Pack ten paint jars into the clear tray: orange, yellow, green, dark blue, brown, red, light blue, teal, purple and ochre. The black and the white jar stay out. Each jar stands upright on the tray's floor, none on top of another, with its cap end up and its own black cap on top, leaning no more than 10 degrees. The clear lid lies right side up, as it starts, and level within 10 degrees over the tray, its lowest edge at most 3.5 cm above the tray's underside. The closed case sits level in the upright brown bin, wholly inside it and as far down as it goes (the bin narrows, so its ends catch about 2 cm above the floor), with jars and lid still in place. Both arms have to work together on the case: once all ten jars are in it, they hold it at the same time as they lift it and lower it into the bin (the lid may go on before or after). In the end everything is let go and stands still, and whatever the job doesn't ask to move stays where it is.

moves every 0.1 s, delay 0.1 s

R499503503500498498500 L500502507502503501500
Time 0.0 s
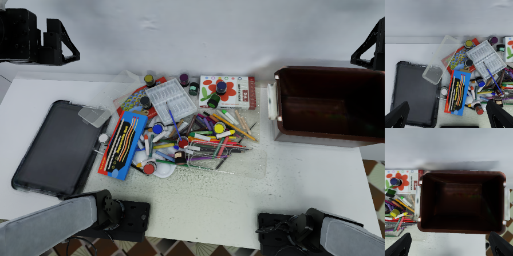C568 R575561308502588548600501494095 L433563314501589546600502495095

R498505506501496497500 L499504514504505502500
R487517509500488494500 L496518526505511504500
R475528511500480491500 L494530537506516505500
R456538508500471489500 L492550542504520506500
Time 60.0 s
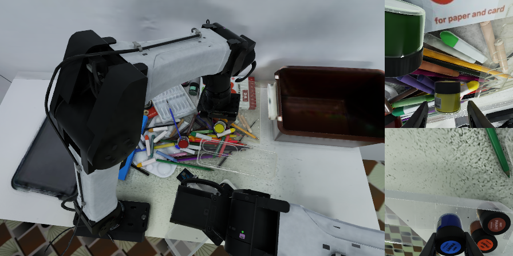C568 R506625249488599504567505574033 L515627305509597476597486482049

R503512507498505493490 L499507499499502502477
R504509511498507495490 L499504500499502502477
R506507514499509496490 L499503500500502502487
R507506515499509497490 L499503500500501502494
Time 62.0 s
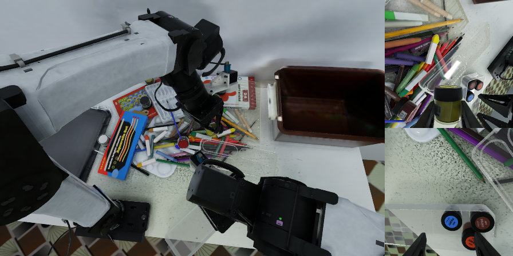C568 R508618256471595509578518560059 L508608294541587472556452433032

R506464509486531538500 L490471474521537462500
R500458513487530542500 L490471474523536461500
R496456517488528543500 L492472474526534461500
R492454521489526545500 L492472475528533460500
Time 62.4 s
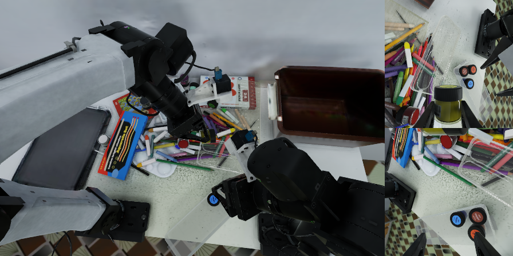C568 R513606262442579518580552529059 L503601286558575470514454412032

R490453525492524545500 L492475475529529462500
R489451528496523546500 L492476476529526464500
R487455524499518543500 L493480481524519471500
R488456521503515540500 L494483486519513477500
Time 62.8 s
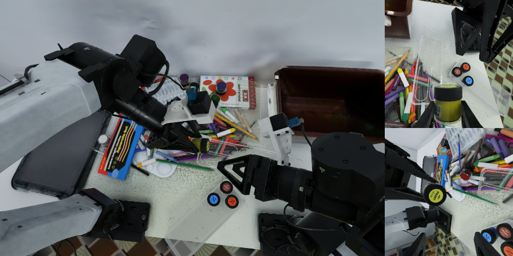C568 R514593271422551537556583505059 L498595279573562470478480404032

R485465513502508531500 L498488491512508485500
R484473507501503523500 L499491494507505490500
R482485505498499512500 L501493496504503493500
R481495505494497505500 L501495497501501495500
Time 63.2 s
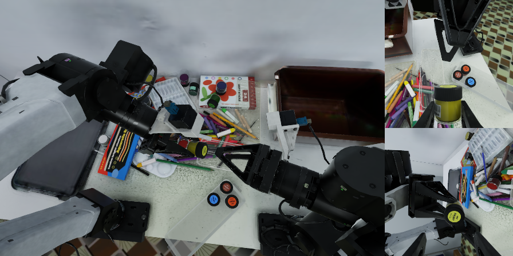C568 R510585274415529544533594501059 L497593277578556472469496405032

R485503507493498500500 L500496497500501496500
R489500506496499500500 L500496497500500496500
R494490504501500503500 L500496497500500496500
R496486503503500505500 L500496497499500496500
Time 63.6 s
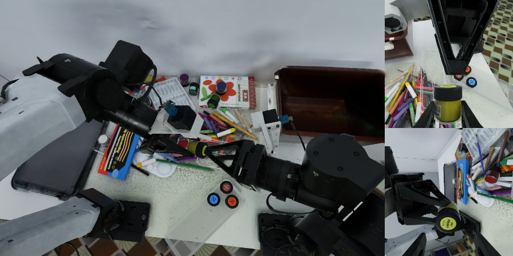C568 R506590275415536538536593492059 L497593277578556472468498405032

R498487503504500505500 L500496497499500497500
R498488503503500505500 L500496497499500497500
R498488503503500505500 L500496497499500497500
R498489502503500504500 L500496497499500497500
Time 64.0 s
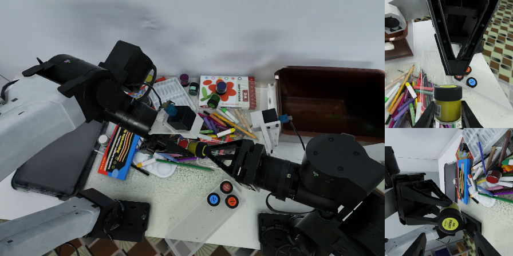C568 R506589275415536538536593492059 L497593277578556472468498405032

R498489502503500504500 L500496497499500497500
R498489502503500504500 L500497497
R498489503503500504500 L500498497
R498489503503500504500 L500499498
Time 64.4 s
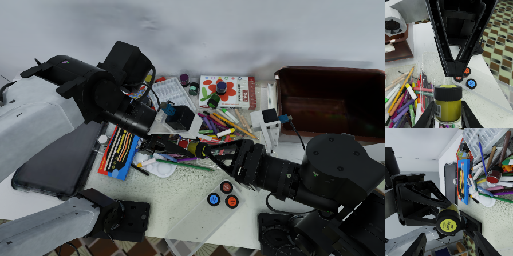C568 R506589275415536538536593492059 L497592276579554472468498405032

R498489503503500504500
R498489502503500504500
R498489502503500504500
R498490502503500504500
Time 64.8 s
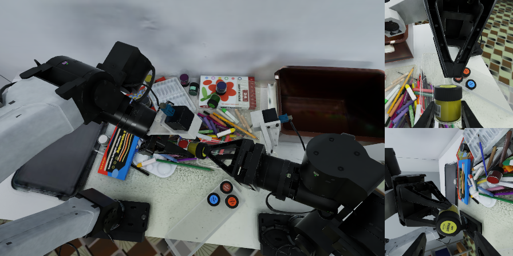C568 R506589275415535539535593493059 L497592276580553472468498405032

R499491502503500504500
R499491502503500503500
R499492501502500503500
R499493501502500503500
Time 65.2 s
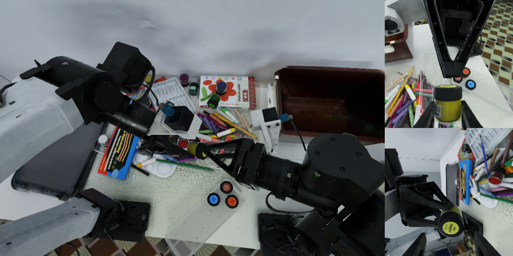C568 R506588275415535539535594493059 L497592276580553472468498405032

R499493501502500503500
R499492501502500503500
R499492501502500503500
R499493501502500503500
R499493501502500503500
R499493501502500503500
R499493501502500503500
R498492502
R496493502500499501500
R491498503497498498500
R487504505493497495500
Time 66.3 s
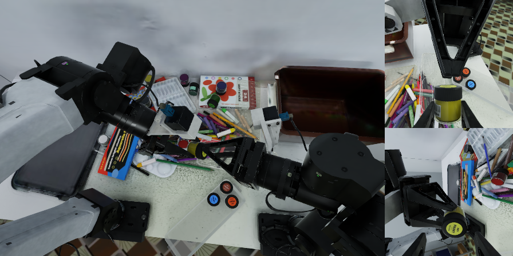C568 R505587276414533539534594494059 L497592276580553472468498405032

R486511505491497493500
R487514503491497493500
R492510501495498496466
R496506499497498498466
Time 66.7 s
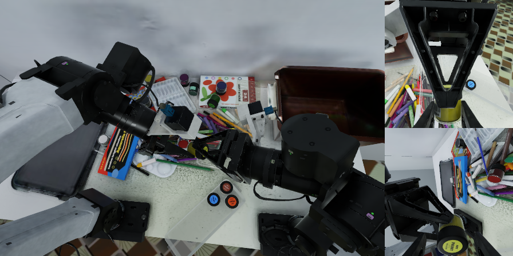C568 R501591278416543533541590486052 L497592276580553472468498405032

R499501499499499500481
R500501499499500499493
R500501499499500499493
R500501499499500499493
L500500500500500500518
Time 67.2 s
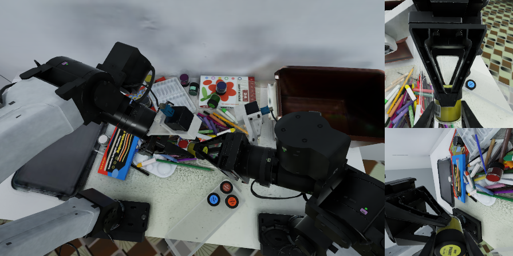C568 R500591278416544532542590486034 L497592276580553472468498405032

L500499500500500500518
L500500500500500500512
hold
R501502499 L496499501501498500500
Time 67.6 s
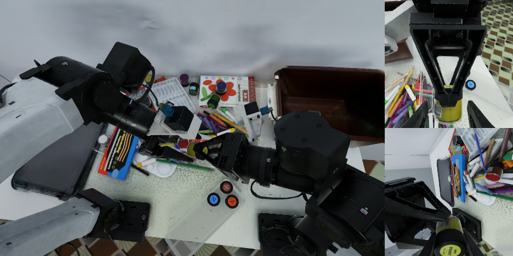C568 R500591278416545531542589485034 L497592276580553472468498405049

R502503499 L493498501502496499500
R507502497502501501490 L482491505508490498500
R513500496505503502490 L474485509512484497500
R514505493507501497490 L473486517510479502500
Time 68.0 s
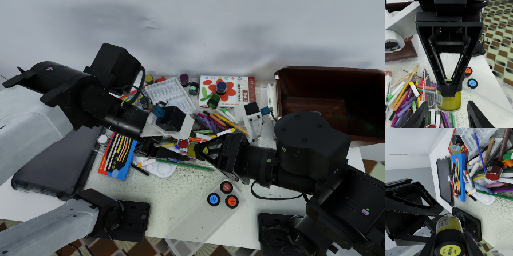C568 R501590277415543532541590487034 L493589277584552484478506403049

R513514491506499491490 L476492522504477507500
R507528485506492479490 L487508533490475517500
R504535476507486472490 L493519544480471524500
R503536467509479467490 L501525556476467528500
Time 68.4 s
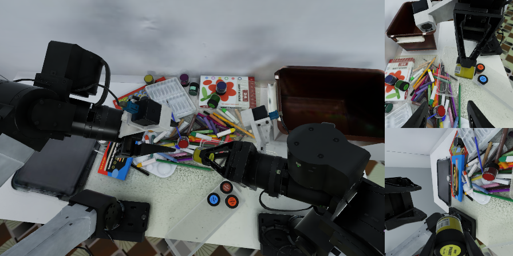C568 R503592273418547532548587494034 L488586282582557500496505400049

R506536464512475465490 L506528562476463530500
R513539464515471463490 L509531565480458530500
R518541464517469462490 L511529567485455530500
R525542466518466463490 L514529569490451528500
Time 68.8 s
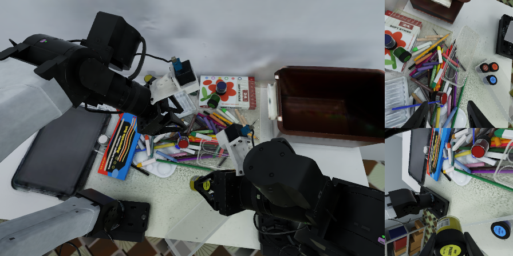C568 R501600261430570516571567520034 L491596296563578500526479406049

R529542468519464464490 L516530571494449526500
R529536473518466469490 L520531568499448523500
R527532475517467472490 L523530566504448521500
R520524484512476479490 L526529556507455517500
